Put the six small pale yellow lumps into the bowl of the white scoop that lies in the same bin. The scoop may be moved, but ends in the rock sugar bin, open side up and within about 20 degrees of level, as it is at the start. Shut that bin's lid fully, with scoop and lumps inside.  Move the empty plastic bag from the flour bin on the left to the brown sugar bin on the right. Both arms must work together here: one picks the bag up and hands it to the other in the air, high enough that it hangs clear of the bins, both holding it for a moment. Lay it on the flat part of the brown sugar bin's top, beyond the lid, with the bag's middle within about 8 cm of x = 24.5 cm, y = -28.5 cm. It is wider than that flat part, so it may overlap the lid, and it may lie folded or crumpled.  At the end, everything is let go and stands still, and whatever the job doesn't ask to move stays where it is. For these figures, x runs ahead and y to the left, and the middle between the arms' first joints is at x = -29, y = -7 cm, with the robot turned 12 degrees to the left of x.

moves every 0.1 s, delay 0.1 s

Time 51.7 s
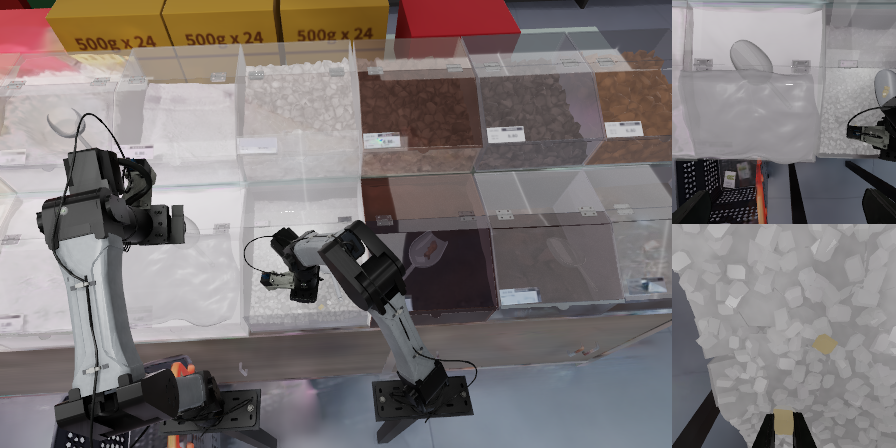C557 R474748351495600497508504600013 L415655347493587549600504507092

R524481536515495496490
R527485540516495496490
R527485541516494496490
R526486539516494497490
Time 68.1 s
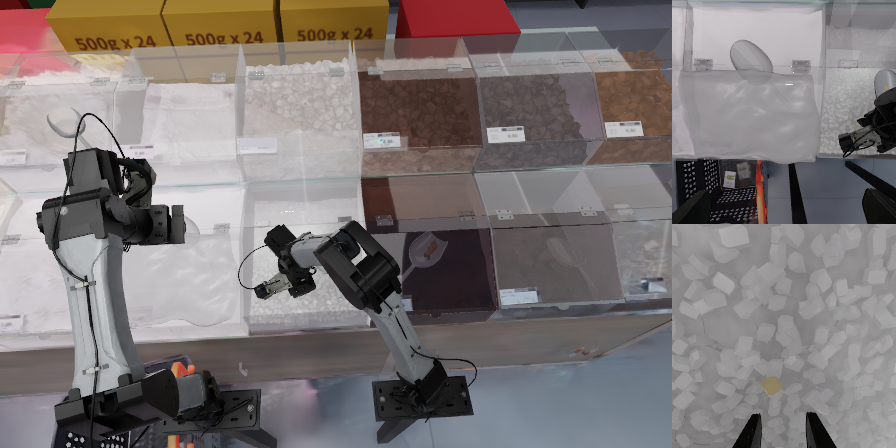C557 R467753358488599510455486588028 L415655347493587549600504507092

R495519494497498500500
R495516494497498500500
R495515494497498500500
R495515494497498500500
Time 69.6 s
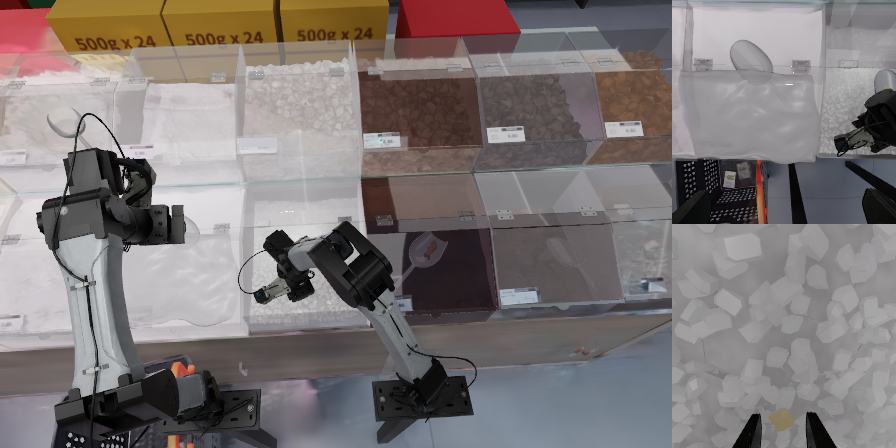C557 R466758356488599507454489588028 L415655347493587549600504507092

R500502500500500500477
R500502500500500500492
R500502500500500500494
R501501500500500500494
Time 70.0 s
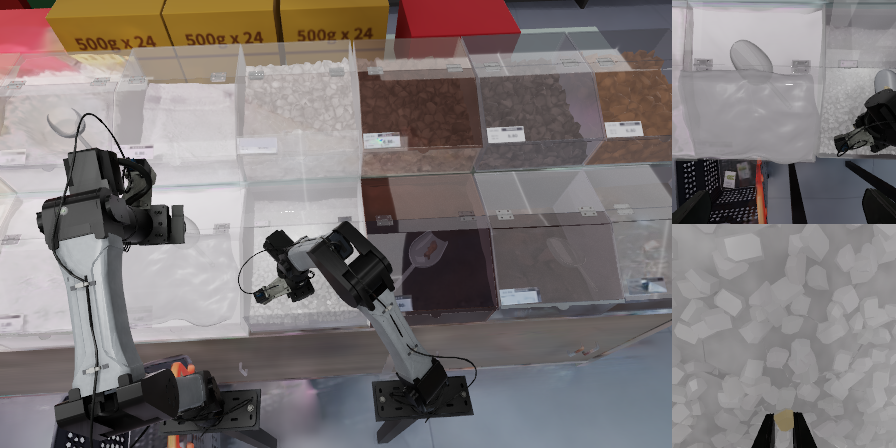C557 R466758357488599507453488588013 L415655347493587549600504507092

R501501500500500500494
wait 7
R501501499
R501501499
R501501499
R501501499
R501486499501504499490
R502470499502507499490
R508455506505513498490
R511441517509518499490
R519448529512522500490
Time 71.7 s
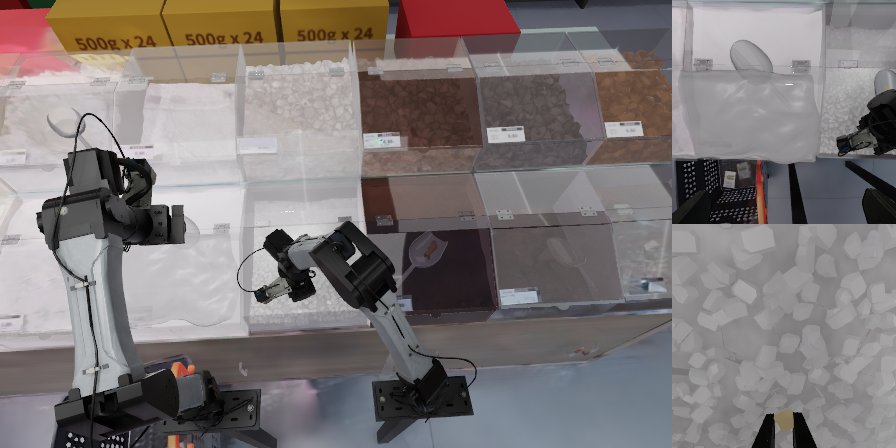C557 R468751356492599507460490591013 L415655347493587549600504507092

R528463535512523499490
R529478529509520498490
R533484528508520497490
R533484529509520498490
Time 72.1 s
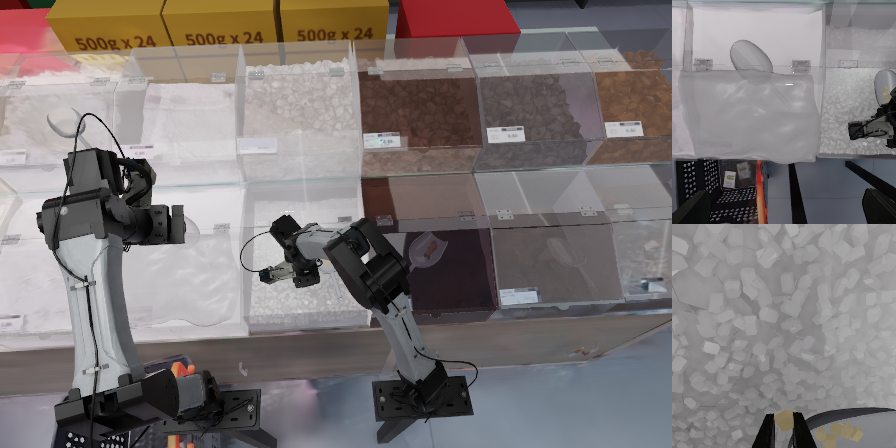C557 R475746364495599515478484596013 L415655347493587549600504507092

R528483527509517498490
R532483529509519498490
R531483529509518498490
R530483528509518498490
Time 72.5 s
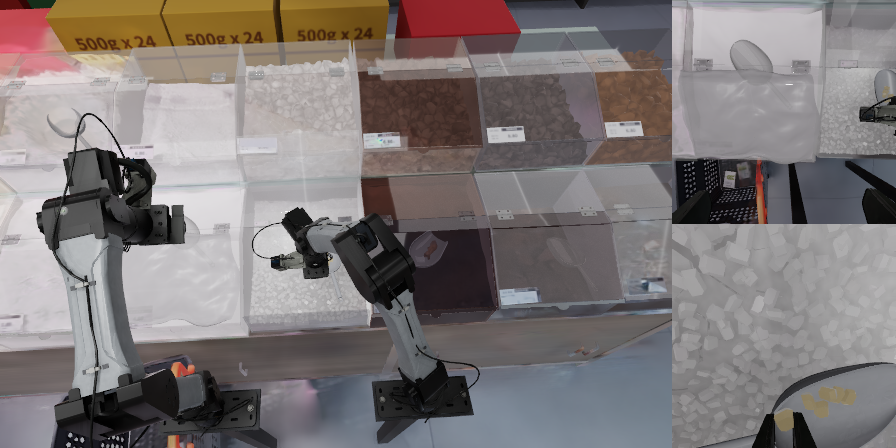C557 R483746372500598520494480598013 L415655347493587549600504507092

R525490524508515498490
R518496519508512498490
R514500515506509498490
R515505509503508498490
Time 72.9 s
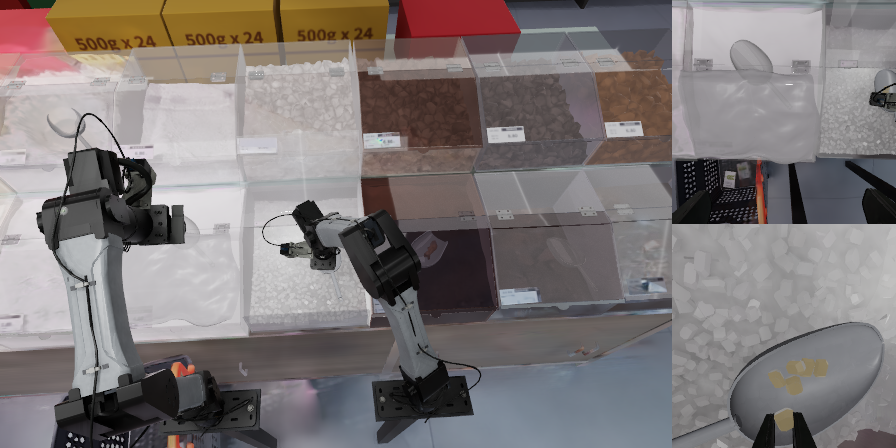C557 R488745379502596527504473596013 L415655347493587549600504507092

R516508506502507497490
R513505504502506497490
R511505502501505497490
R509506501501504498490
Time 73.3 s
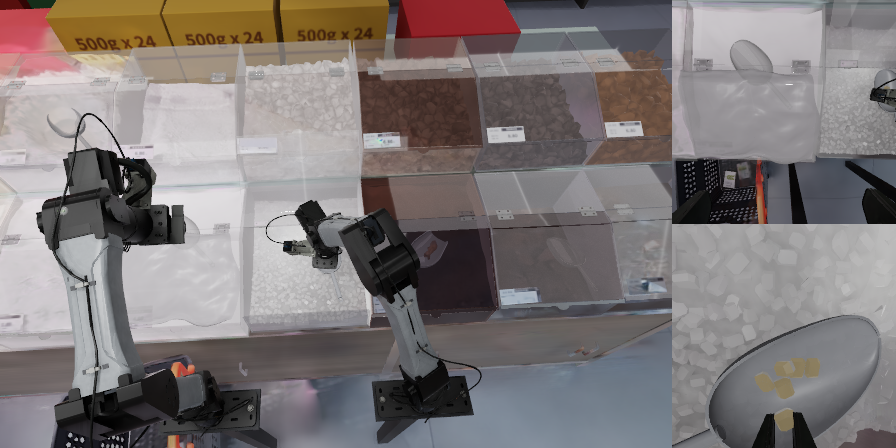C557 R489748380504596528507472596013 L415655347493587549600504507092

R509507500501503498490
R509507500501503498490
R510506499500503497490
R510504499500503497490
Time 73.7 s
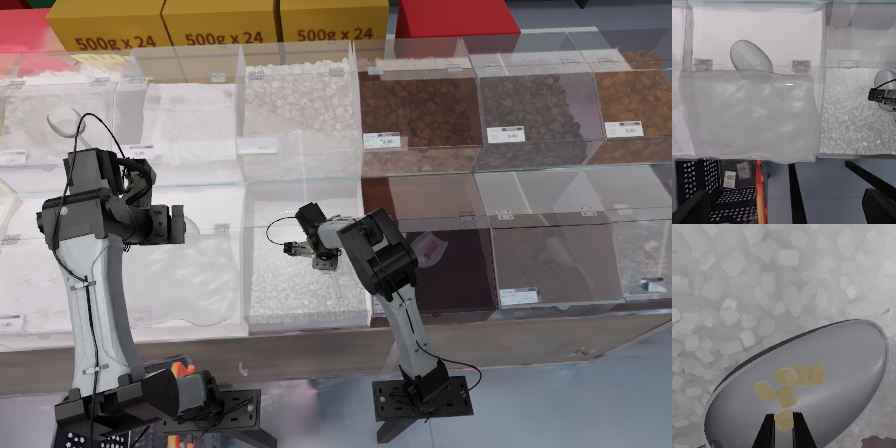C557 R489750381503596528508472596013 L415655347493587549600504507092

R509501500501503498490
R509499501501503498490
R509499500501503498490
R509499500501503498490
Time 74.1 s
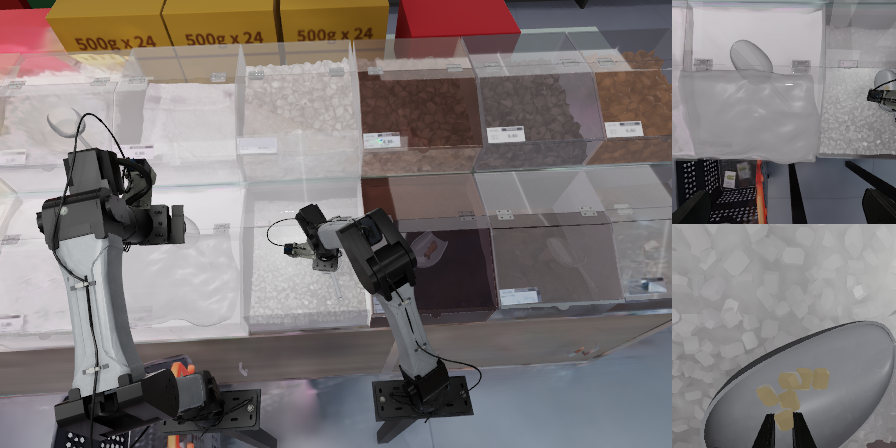C557 R490751380504596528508472596012 L415655347493587549600504507092

R507498500501503498490
R504497502
R502496502
R501496501
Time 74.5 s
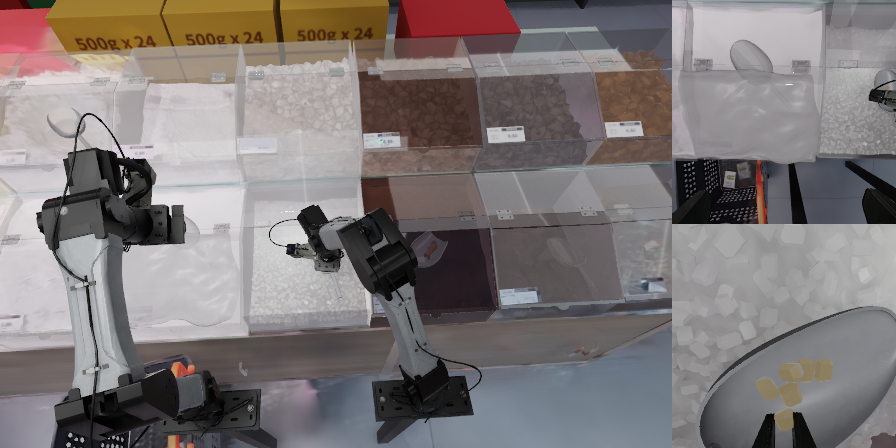C557 R492752380506596528509471595012 L415655347493587549600504507092

R500497501
R499497501
R499496501
R499496501
R499496501
R499497501
R499497501
R499497501
R499497501
R499497501
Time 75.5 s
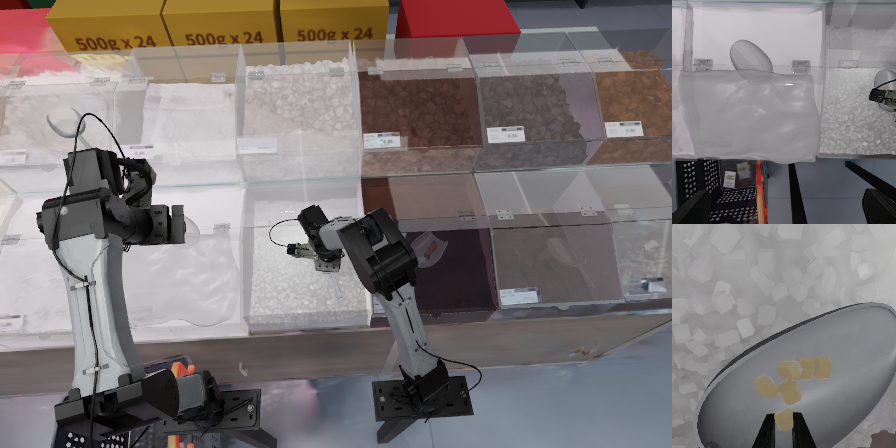C557 R492751380507596528510471595012 L415655347493587549600504507092

R499498500
hold
hold
hold
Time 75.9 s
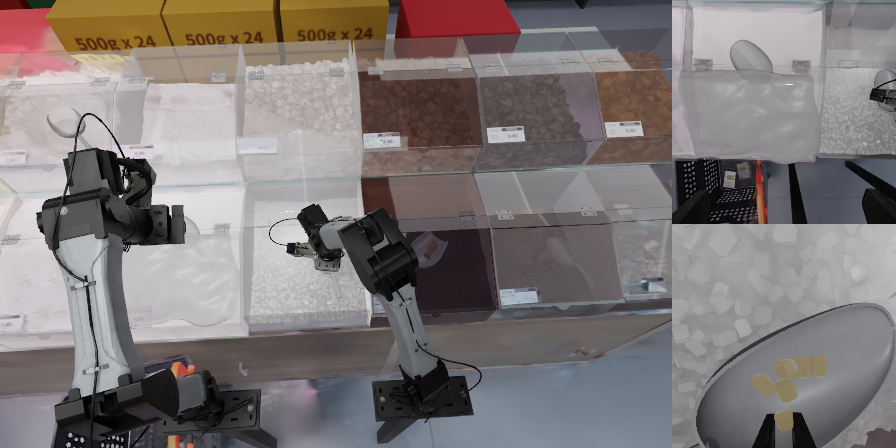C557 R492751381506596529510471595012 L415655347493587549600504507092

hold
R498484498499500502540
R497468496499501504540
R495450499500504511526
R493442503501507519500
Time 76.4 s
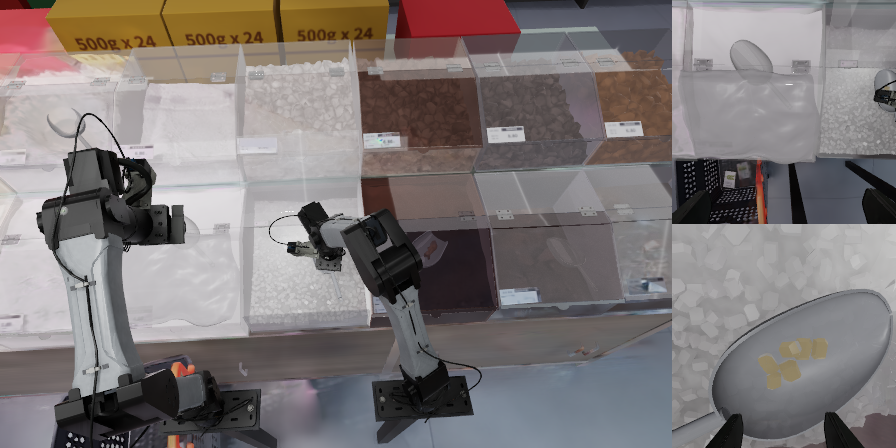C557 R492742379505596527511472595051 L415655347493587549600504507092

R494449505499509524500
R494459505497509526500
R494470504495507527500
R493473504495506527500
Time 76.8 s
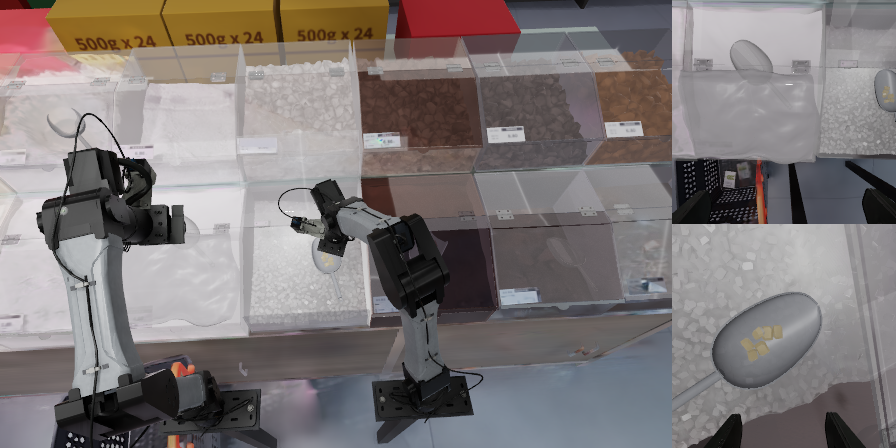C557 R493726382486595529528476593052 L415655347493587549600504507092

R493473506496505528500
R492471507497505529500
R494471510498504530500
R495471510498503530500
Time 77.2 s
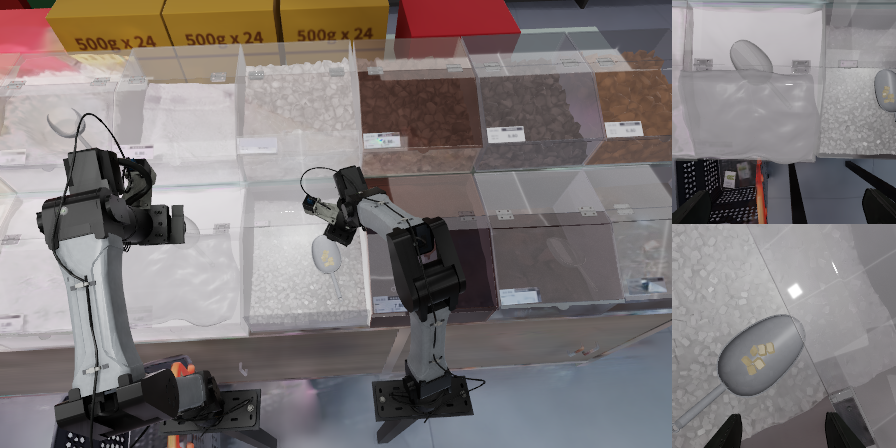C557 R495716386464588530541486590052 L415655347493587549600504507092

R498471511498502531500
R499470511498501531500
R502469513499500531500
R504468514500498531500
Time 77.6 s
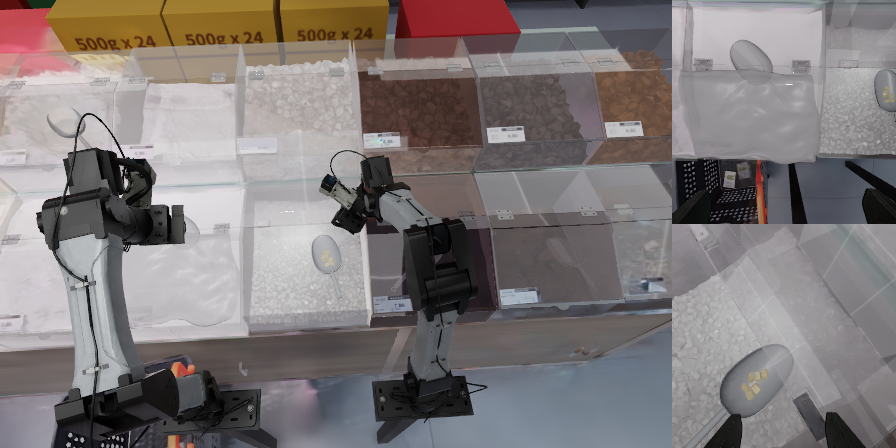C557 R498707392443575534549498587052 L415655347493587549600504507092

R508467516502497531500
R511467519502496531500
R515473521502495530500
R518480525502494530500
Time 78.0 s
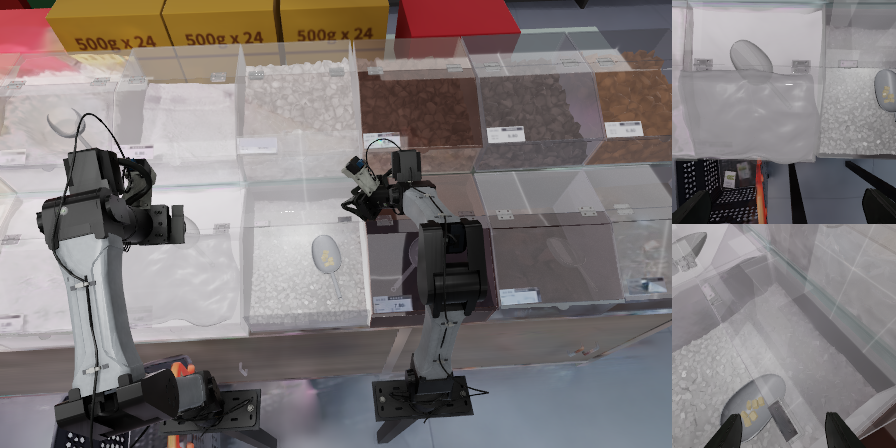C557 R505697399425554538550507587052 L415655347493587549600504507092

R513489519500493524500
R513500519498493521500
R514506523500493518500
R517511526500493517500
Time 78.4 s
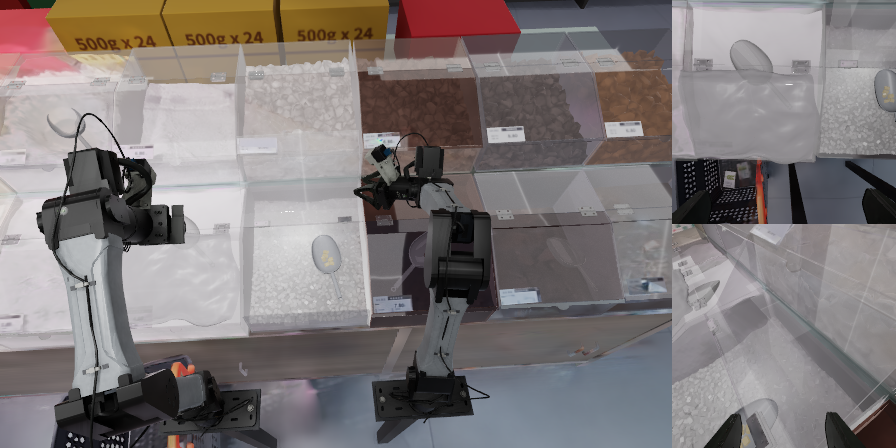C557 R512695407415537537545515588052 L415655347493587549600504507092

R512510518499495513500
R506511515499495510500
R502511514499495508500
R502515515499496507500
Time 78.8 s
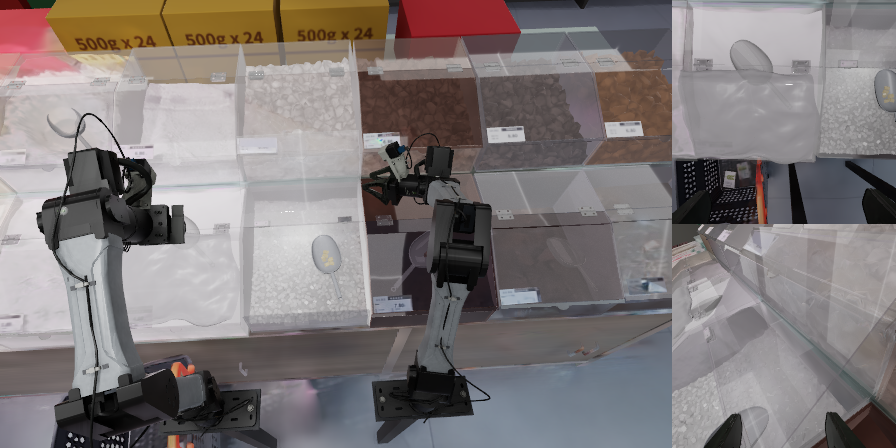C557 R516697411412530535542520588052 L415655347493587549600504507092

R503518512499497506500
R503517511499497505500
R502514510499497504500
R502513510499498503500
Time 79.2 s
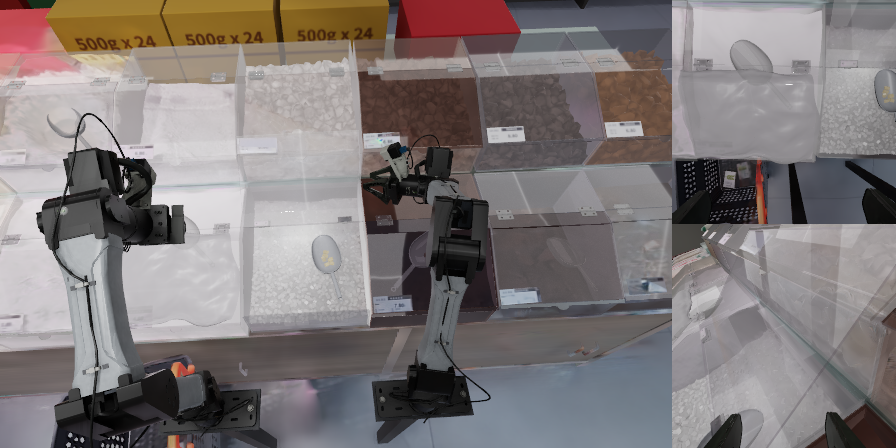C557 R517701415410527534540522589052 L415655347493587549600504507092

R502514508499498503500
R502515508498498503500
R502516509498498503500
R502514507499498503500
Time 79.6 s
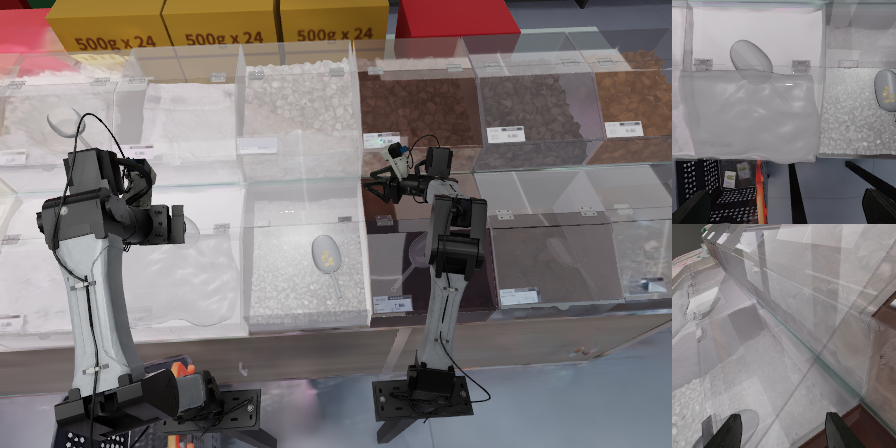C557 R518703416410527534540523589052 L415655347493587549600504507092

R501512505499498503500
R500510504499498503500
R500509504499498503500
R500509504499498503500
R500509504499498502500
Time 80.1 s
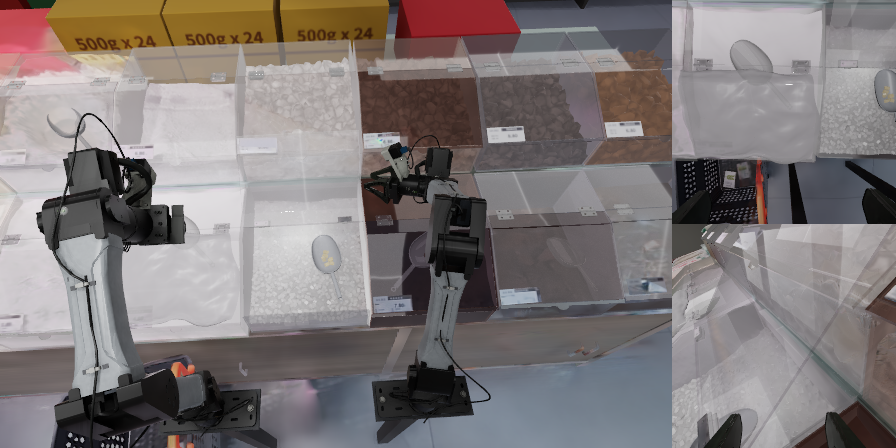C557 R518704417409526533540524589052 L415655347493587549600504507092

R500508503
R500503502
hold
hold
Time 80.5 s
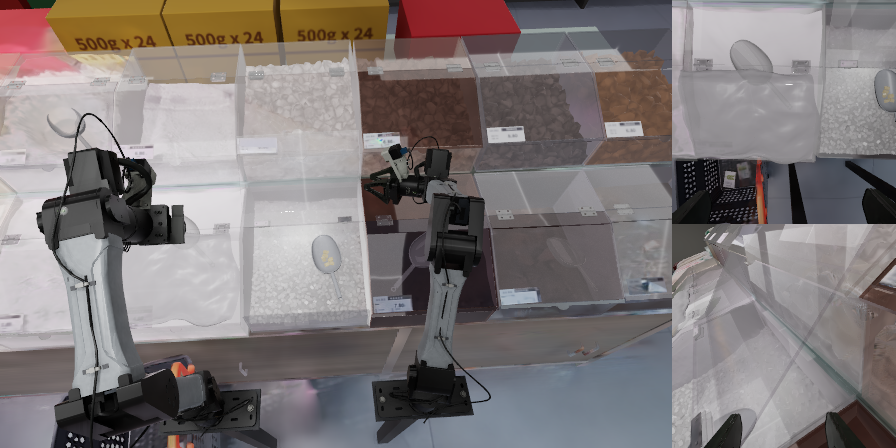C557 R518706418409525532538525589052 L415655347493587549600504507092

hold
hold
hold
hold
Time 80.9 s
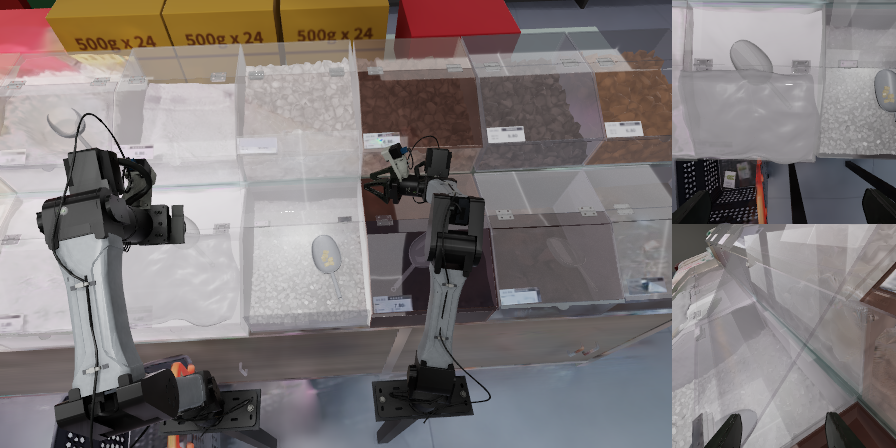C557 R518706418409525532538525589052 L415655347493587549600504507092

hold
hold
R491503500500498500500 L500500500500500500460
R482505500500496500500 L500500500500500500460
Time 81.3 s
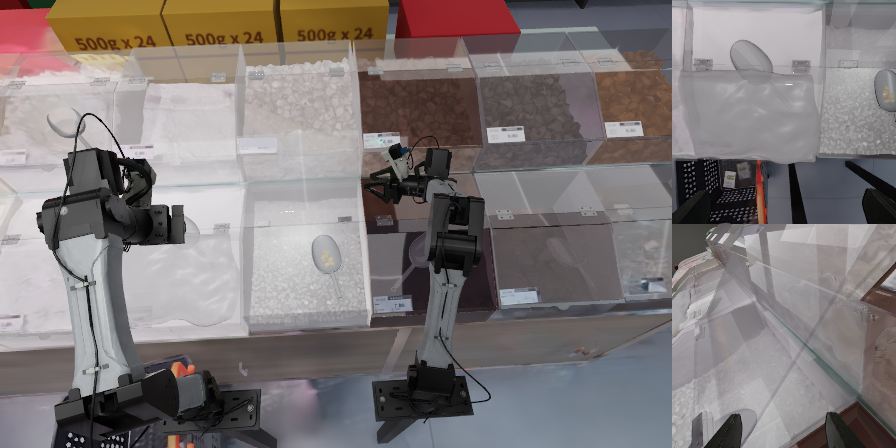C557 R518706418409525532538525589052 L415655347493587549600504507071

R475507499500495500500 L500500500500500500472
R468508498500494500500 L500500500500500500489
R466502497501493500500 L500500500500500500495
R469496497502493499500
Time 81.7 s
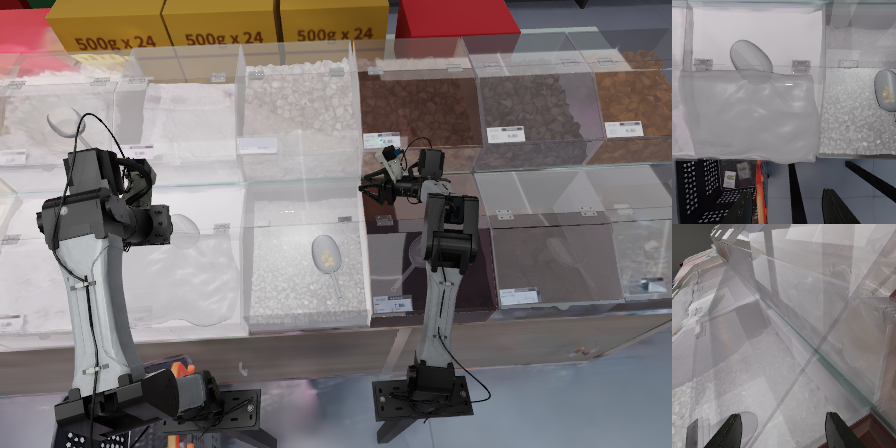C557 R511708417407525527533525591052 L415655347493587549600504507043

R481479495504495498500
R490466493507496496500
R495463493509497496500
R496447493516497495500
